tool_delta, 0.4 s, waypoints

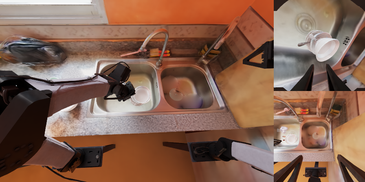R 400 233 226, -2 87 50, 100 0 3, 92. L -20 537 238, 41 89 19, 80 -45 39, 33. Camera 748, 2 90 44, 100 -2 0

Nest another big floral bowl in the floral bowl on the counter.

R500500500 L494490548505522509501
